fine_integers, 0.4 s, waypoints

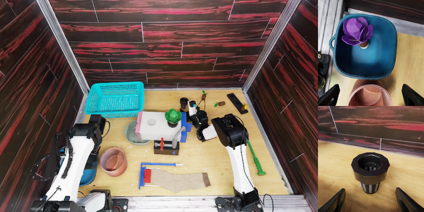R 549 -123 32, 92 34 -18, 35 -94 0, 75. L 171 376 174, 2 45 -89, 98 16 10, 94. Camera -117 52 882, 63 0 -78, -1 -100 -1
54865,-12285,3163,-22158,-3941,-18494,7496,17056,37583,17369,-17986,-21606,-5379,9414

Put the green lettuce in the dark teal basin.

54741,-12308,4797,-21818,-3913,-18866,7590,21683,25480,20013,-26063,-14188,-6691,9460
